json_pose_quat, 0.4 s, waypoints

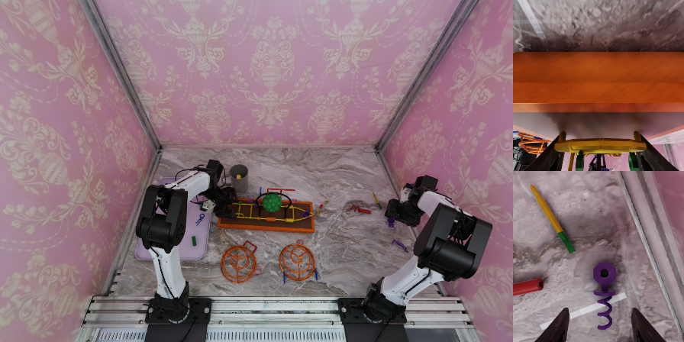R 310 -481 58, 27 -10 -96, -42 -91 -3, 58. L 343 146 59, -3 -51 -86, 100 -7 1, 65. Camera -120 58 882, 63 0 -78, 0 -100 0
{"right": {"position": [0.310, -0.481, 0.058], "rotation": [0.019, 0.966, -0.216, 0.143], "gripper": 0.058}, "left": {"position": [0.343, 0.146, 0.059], "rotation": [0.183, 0.706, 0.657, -0.191], "gripper": 0.065}}

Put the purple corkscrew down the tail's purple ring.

{"right": {"position": [0.305, -0.484, 0.052], "rotation": [0.023, 0.969, -0.214, 0.122]}, "left": {"gripper": 0.062}}
